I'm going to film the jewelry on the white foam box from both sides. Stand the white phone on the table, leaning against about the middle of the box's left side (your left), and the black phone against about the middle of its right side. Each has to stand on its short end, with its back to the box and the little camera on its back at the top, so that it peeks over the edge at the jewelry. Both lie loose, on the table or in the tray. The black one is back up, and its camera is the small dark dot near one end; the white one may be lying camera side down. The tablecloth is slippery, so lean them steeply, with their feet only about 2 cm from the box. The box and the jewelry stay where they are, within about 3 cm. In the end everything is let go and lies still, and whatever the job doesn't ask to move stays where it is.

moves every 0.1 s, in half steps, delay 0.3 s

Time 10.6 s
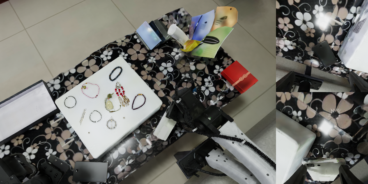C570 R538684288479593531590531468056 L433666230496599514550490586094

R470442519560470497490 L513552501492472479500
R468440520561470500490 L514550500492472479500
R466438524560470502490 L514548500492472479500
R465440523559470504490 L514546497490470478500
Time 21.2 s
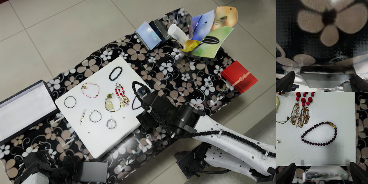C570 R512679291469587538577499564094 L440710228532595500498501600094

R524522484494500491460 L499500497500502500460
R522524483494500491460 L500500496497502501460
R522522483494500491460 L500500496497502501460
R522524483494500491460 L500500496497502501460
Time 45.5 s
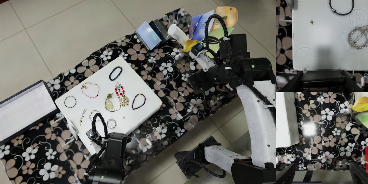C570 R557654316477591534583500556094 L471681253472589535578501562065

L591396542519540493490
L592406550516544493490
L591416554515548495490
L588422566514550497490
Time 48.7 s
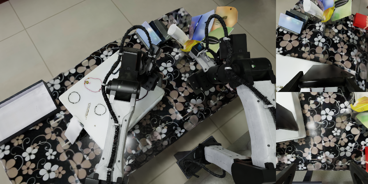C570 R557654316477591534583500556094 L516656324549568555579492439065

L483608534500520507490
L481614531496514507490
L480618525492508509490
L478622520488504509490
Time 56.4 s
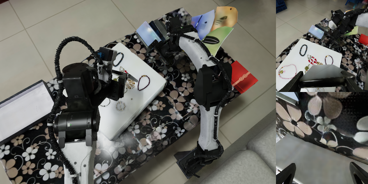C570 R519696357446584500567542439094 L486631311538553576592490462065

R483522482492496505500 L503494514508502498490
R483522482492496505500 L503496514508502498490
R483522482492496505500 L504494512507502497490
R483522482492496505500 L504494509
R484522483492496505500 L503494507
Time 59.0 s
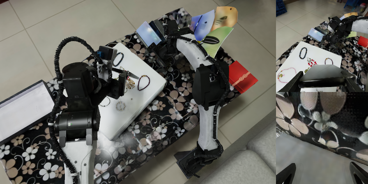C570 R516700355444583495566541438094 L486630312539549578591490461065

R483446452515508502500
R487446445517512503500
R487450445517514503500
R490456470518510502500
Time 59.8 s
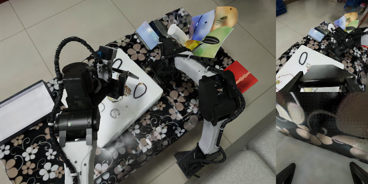C570 R513703335444583493563537432094 L486630312539549578591490461065

R495464485514508500500
R497466489514506500500
R498466487513506498500
R498466492513504498500
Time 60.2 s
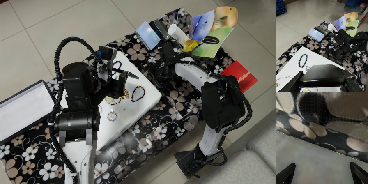C570 R512702330444583497560538430094 L486630312539549578591490461065

R498468492513504498500
R498468492513504498500
R498468492513504498500
R498468496513504498500
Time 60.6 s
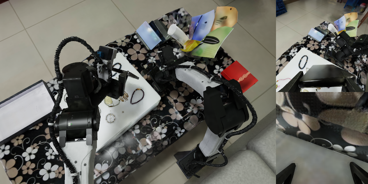C570 R511702326444583498559538429094 L486630312539549578591490461065

R498468496513502498500
R499468497513502498500
R500468500513502498500
R499468502513502498500
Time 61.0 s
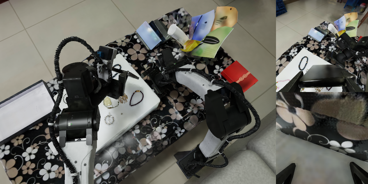C570 R511702324444583499558538428094 L486630312539549578591490461065

R500468504514502500500
R500468504514500500500
R501468506513500501500
R500470507512500500500
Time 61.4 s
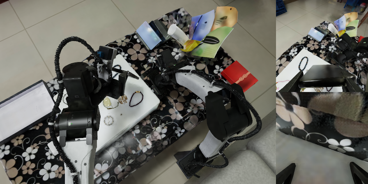C570 R511702323444583499557538427094 L486630312539550578591490461065

R500468507512500500500
R500468507512500500500
R500468507512500500500
R500468507512500500500
R500468507512500500500
R500472507512500500500
R501482506508500498500
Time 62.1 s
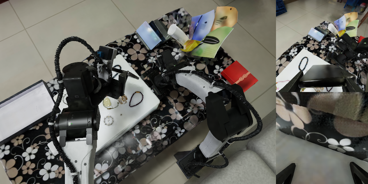C570 R511702323444583500557538427094 L486630312539550578591490461065

R502494504
R503502502
hold
hold
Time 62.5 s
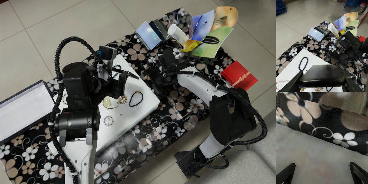C570 R510698324443582504557542429094 L486630312539550578591490461065

hold
hold
hold
hold
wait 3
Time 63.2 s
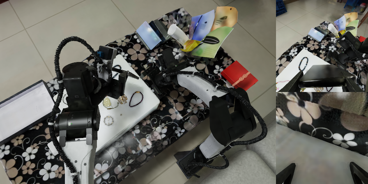C570 R511698324444583504557542429094 L486630312539550578591490461065

hold
R515494509
R531488519
R552474525503500499500
R571460530504502498500
R567458525
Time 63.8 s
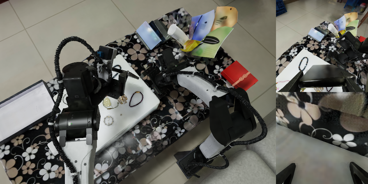C570 R511698324445583504558542430094 L486630312539550578591490461065

R565448512505500496500
R567444502506500494500
R574442499507502493500
R580438496509504489500 L512502503500502500490
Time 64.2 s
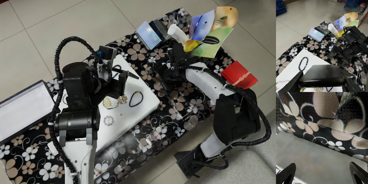C570 R521695328447584507556541428094 L486630312539550578591490461065

R580438493509506485500 L525500506501506498490
R578440487511506483500 L532502508501508498490
R578440485512508481500 L548504513502514497490
R579438483512510477500 L569504517504518498490
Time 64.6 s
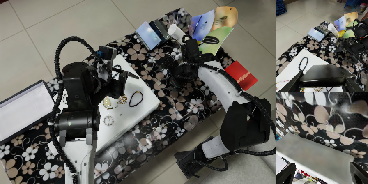C570 R532686329450586512556543429094 L486630312539549578591490461065

R575440481512510477500 L580502519505522496490
R568440481514512473500 L589506524507526500490
R565444479515516472500 L591510528509530501490
R555454483514514473500 L580510526510528504490
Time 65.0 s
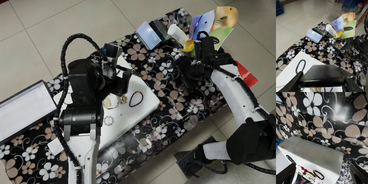C570 R542677326458588521556543429094 L491631315543549576589489457065

R540470492509512482500 L578524530510530506490
R526484500503508488500 L576532533511532509490
R516494505500506493500 L566528529511530509490
R512494507500506496500 L561544531510530514490
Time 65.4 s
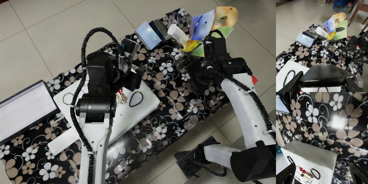C570 R550668322469590530557543430094 L503633320552547572584490446065

R509494508 L555554529509530515490
R509492508 L548552525508528514490
R507492507 L538568521504526517490
R507492507 L532578517498526518490
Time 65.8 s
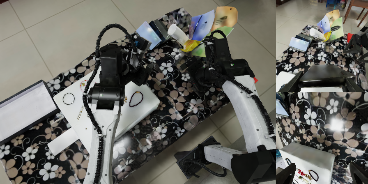C570 R551668322473591531558541429094 L511638326559546567577495436065

R507492507 L526574511497524517490
R507492507 L517586503491522515490
R506492509 L509600494485520517490
R505494508 L505592491483516513490
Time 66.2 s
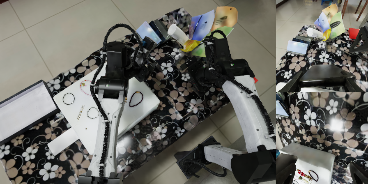C570 R552668322473591531558541429094 L514647333562547563570504429065

R506498506 L500592488481514512490
R505500503 L495584485479512511490
R505500503 L492576483480510509490
R505500503 L490558482481508507490
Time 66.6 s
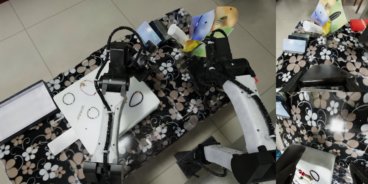C570 R552667322474591532557541429094 L515658336562552558565507424065

R504500505 L490554478482506506490
R504500505 L493550477482506506490
R504502505 L493552477481506505490
R504502505 L494556475479506503490
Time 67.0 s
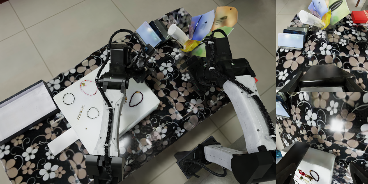C570 R552667322474591532557541429094 L513666337561557554563506423065

R504502505 L495554478480504502490
R504502505 L494550475480504502490
R504502505 L496548476482504503490
R502502504 L497552475480504502490
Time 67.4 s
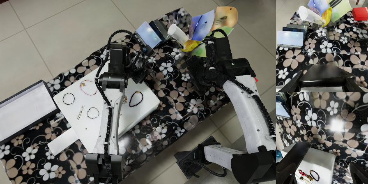C570 R552667322474591532557541429094 L512668337561559553563506422065

R503502502 L497554475479504503490
R503504502 L497552475480504502490
R502504501 L498548473480504502490
R502504501 L500542474482504503490
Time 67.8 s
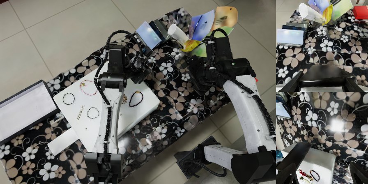C570 R552667322474591532557541429094 L511670337561559553563505422065

R502504501 L501540475483504501490
R502504501 L501540475483504501490
R502504501 L501540475483504501490
R502504501 L501540475483504501490
R502504501 L501540475483504501490
R499504502 L501538475483504501490
L501534479486504500490
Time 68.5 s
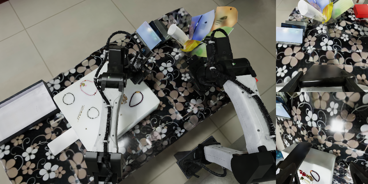C570 R552667322474591532557541429094 L510671337560560552563505422065

L501528484488504500490
L502522489491502499490
L501516491493502500490
L503510492
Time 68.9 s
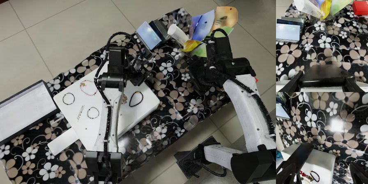C570 R552667323474591532556541428094 L510673335561563549562502421065

L503508492
L503504495
L503502495
L503500495
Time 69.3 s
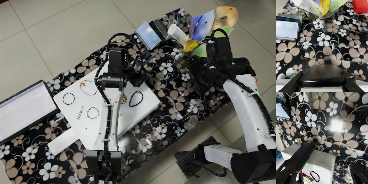C570 R552667323474591532556541428094 L510676335560564547561500421065

L503500495
L503500495
L503502495
L503500495
L502500497
L502500497
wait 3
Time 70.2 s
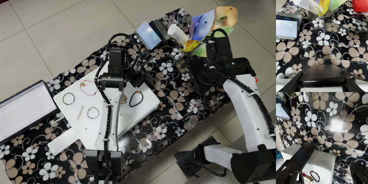C570 R552667323474591532556541428094 L510676334560564547561500421065

L491504492
L481508488
L480508487
L479494492
L481486493508498503490
L481490493507498504490
L481490493506496506490
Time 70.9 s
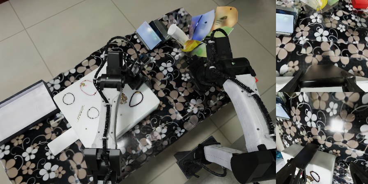C570 R552667323474591532556541428094 L509680333562565543560496420065

L482494496503496507490
L482500496503494507490
L482500496502494508490
L482504496502494508490
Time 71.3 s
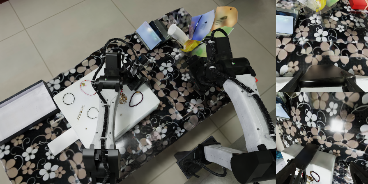C570 R552667323474591532556541428094 L508681332564563544559496419065

L483506497502494508490
L483506497502494508490
L482506498500494507490
L482506498499494509490
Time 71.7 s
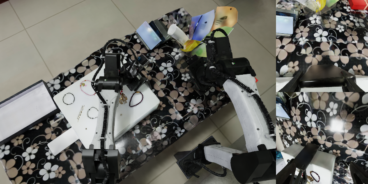C570 R552667323474591532556541428094 L508681332564563544559497419065

L482506498499492509490
L482506498499492509490
L482506498499494509490
L482506498499494509490
L482506498499492509490
L482506498499492509490
L482506498499494509490
L482506498499494509490
L482506498499494509490
L482506498499492509490
L482506498499492509490
L483506497499494509490
L482506498499494509490
L482506498499494509490
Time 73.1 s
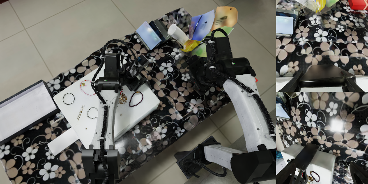C570 R552667323474591532556541428094 L508681332565562544558497419065

L482506498499494509490
L482506498499494509490
L482506498499494509490
L485506498499494509490
L485504498499494506490
L487504499499492506490
L486504500499492506490
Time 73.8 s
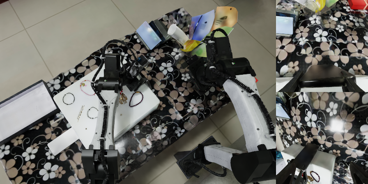C570 R552667323474591532556541428094 L508681332565562544558498419065

L486504500497492505490
L486504500497492505490
L486504500497492505490
L486494500496492507490
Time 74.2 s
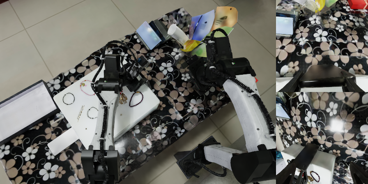C570 R552667323474591532556541428094 L508681331565562545558499418065

L486482500496492507490
L486482500497492505490
L487482502497494505490
L493486500
L493490500
L496494500
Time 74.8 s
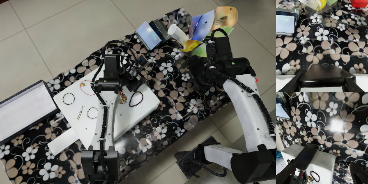C570 R552667323474591532556541428094 L507681331563564545559499419065

L496498500
L496498500
L496498500
L496498500
L496498500
L496498500
L497498501
L497498501
L497498501
hold
L497498501
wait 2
L498498499498498499530
L497498501498498499530
L498496499498498499526
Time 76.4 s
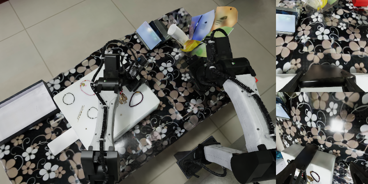C570 R552667323474591532556541428094 L506681331561564546560500420065

L512494496
L523494493499504494500
L529492492499506494500
L519476484499506494500
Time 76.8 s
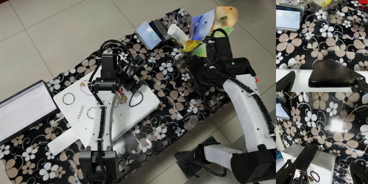C570 R552667323474591532556541428094 L502681332558566548563501422093

L510460476499506494500
L489432453499506497500
L473404434502506497500
L467396421504508498500
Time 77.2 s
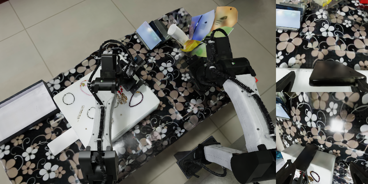C570 R552667323474591532556541428094 L502682332558566547563500422093

L471406418506510499500
L482432418502514497500
L504466437498516496500
L502476436497516493500
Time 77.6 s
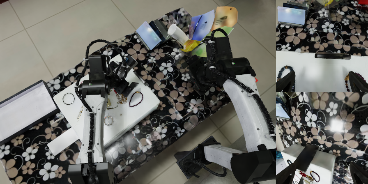C570 R552667323474591532556541428094 L493671325555568549566502425093

L497476430499516494500
L485466418500514496500
L494458437504514493500
L496458439506516494491
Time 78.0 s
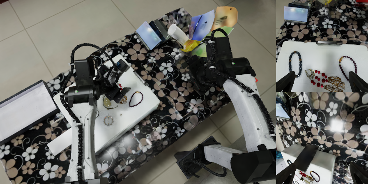C570 R552667323474591532556541428094 L486666316553570549566503425093

L494470433506516494491
L485478422503516495495
L494478437503514495500
L493474444506516494500
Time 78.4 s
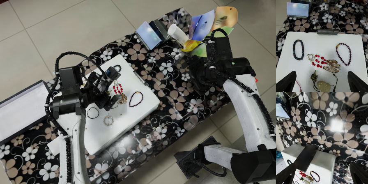C570 R552667323474591532556541428094 L478662308551571549566505425087

L494480437506516494500
L483484428503516495500
L492484441504514493500
L493484444506516494500
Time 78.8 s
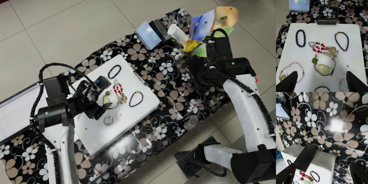C570 R552667323474591532556541428094 L469660299548572550566508425085

L493490439506518494500
L481492432504516493500
L492490445504514493500
L494492449504516493500
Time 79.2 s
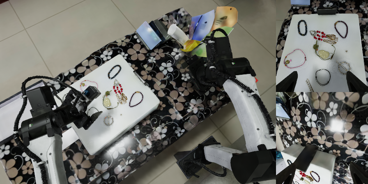C570 R552667323474591532556541428094 L460660291546573550566511425085

L493496446506516494500
L483500440506516494500
L491496450505512491500
L492498455505514491500
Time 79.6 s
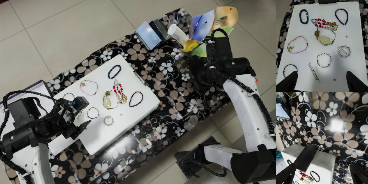C570 R552667323474591532556541428094 L451661283543575551565513425085

L493502454505516491500
L483508447505514491500
L493506458504512490500
L494514464502512489500
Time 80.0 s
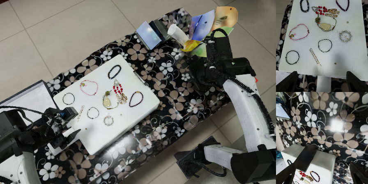C570 R552667323474591532556541428094 L442663275541576551564516425085

L491522466502514489500
L479532461499512490500
L486532470497510486500
L484546476492510486500
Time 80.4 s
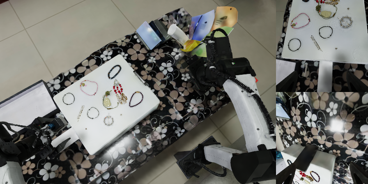C570 R552667323474591532556541428094 L433664268538577552564519425085

L482554480491512485500
L468558476490510489500
L477542481493508489500
L482546487489508491500
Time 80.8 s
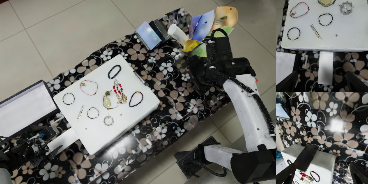C570 R552667323474591532556541428094 L425668262537578551563519425085

L487556494487510490500
L482572496481508488500
L489562495485506486500
L501560503486506489500
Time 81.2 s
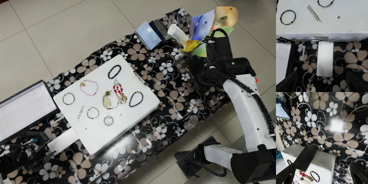C570 R552667323474591532556541428094 L417676258536580547563516424085

L510554511486506492500
L513556517486506492500
L512560522489504491500
L514552523489504491500
